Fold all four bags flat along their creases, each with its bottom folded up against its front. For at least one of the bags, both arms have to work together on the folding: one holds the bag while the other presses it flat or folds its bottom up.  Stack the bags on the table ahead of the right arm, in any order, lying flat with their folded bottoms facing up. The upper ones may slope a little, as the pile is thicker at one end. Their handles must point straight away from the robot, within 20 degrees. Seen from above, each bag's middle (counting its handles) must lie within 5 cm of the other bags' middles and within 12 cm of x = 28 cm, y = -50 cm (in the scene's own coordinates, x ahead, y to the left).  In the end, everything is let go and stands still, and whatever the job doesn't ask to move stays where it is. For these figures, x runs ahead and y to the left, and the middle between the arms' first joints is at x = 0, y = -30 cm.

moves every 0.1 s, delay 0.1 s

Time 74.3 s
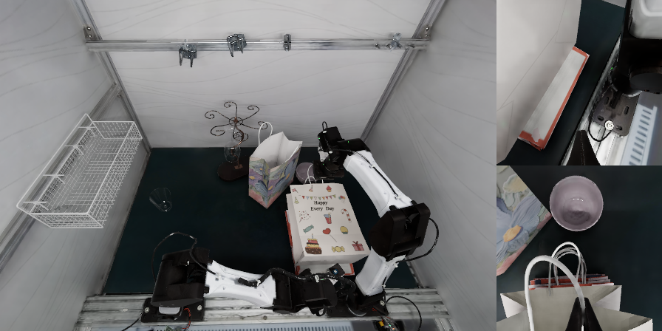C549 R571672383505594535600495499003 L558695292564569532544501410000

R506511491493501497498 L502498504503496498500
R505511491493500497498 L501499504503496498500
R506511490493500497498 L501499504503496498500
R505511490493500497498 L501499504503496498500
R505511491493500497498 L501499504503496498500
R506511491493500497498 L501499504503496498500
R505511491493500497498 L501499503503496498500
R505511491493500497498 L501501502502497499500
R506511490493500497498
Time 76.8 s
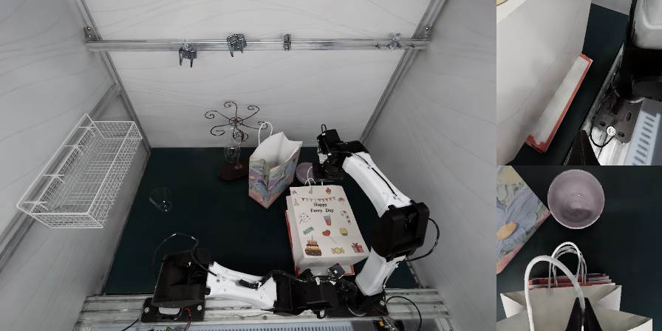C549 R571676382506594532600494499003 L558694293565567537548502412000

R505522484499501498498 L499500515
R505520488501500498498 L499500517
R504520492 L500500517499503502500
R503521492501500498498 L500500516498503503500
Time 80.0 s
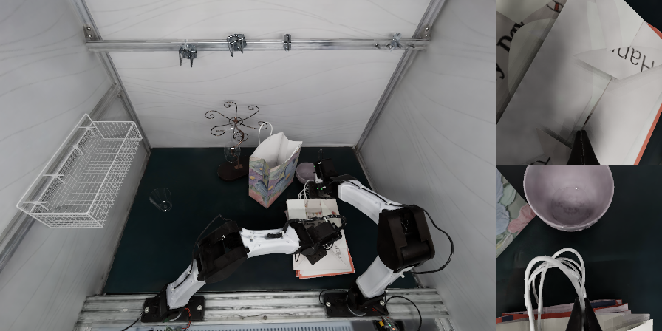C549 R573699383507587549600494495003 L560710326538590523548502412000

R501517480491498498498 L491516499496501506500
R501517480491498498498 L491516499496501505500
R501517481491499498498 L491516499496501505500
R501516482492499498498 L491516499496501505500
R501516483492499498498 L490516499496501506500
R501516483492499498498 L490516499497501506500
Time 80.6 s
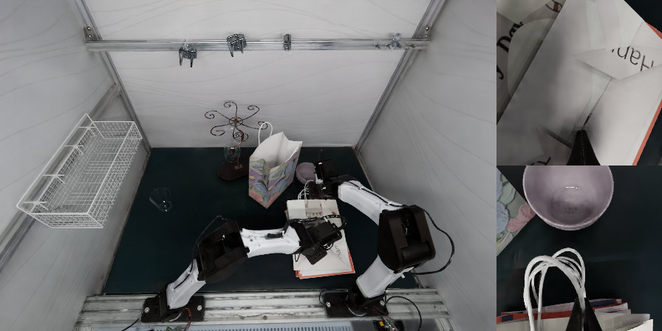C549 R573699382507587549600494495003 L560710325538590522548501412000

R501516483492499499498 L491515500497501506500
R500516483492499499498 L490515500497501506500
R501506491491499498498 L496504500498500503500
R501496498491499498498 L502493500499500501500
R501494499492499498514 L502484499
R501494498493499499507 L501477498500500500500
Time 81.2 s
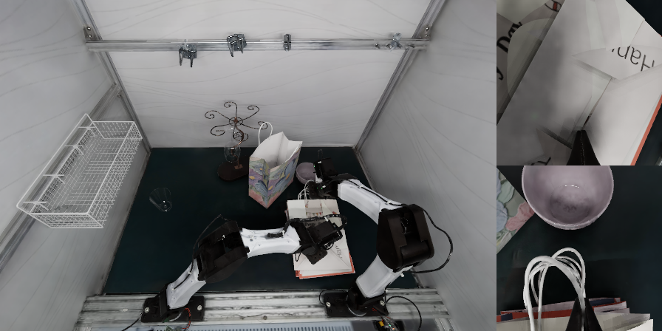C549 R573699383508588546600493496004 L561709325538590521547501412000

R501498495495499500505 L488474492501500500500
R502500497497499499500 L478470487501500498500
R501491499 L468466480503499495500
R500483500 L467459475504500491500
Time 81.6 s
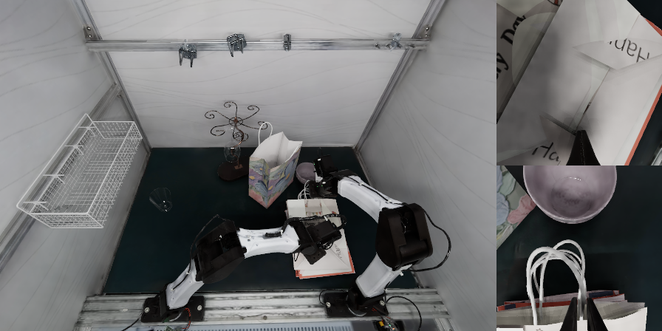C549 R572698381508591542600493497010 L556707324536591521547502412000

R500478500 L474458476505500488500
R499470499 L478463477506500486500
R499465497503499500500 L478469477506499486500
R498460495503499501500 L475473475506499486500
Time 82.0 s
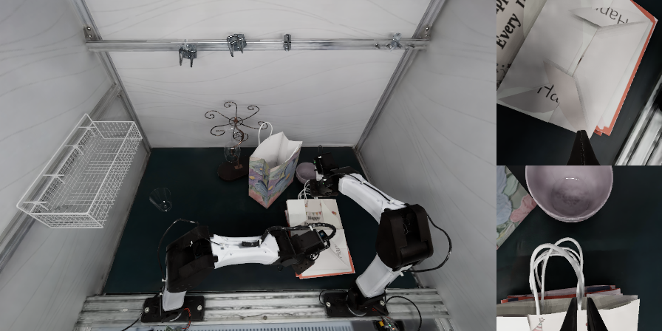C549 R572694380508591540600493497010 L545701315541588524546502411000

R496466497508497502500 L475471475506499486500
R493474500511494504500 L476469476506498485500
R490481501513492504500 L476470477506498484500
R489486504515491505528 L475472476506498485500
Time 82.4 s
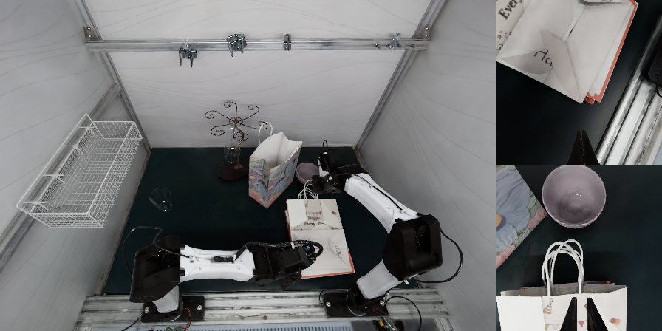C549 R572685379505588547600496499010 L534698305548584527545503411000

R487486508516490505528 L473474476506498485500
R486484510518490506515 L473474477506497486500
R484479512522489507500 L483478487504497488500
R482476513525488507500 L493482497503496491500
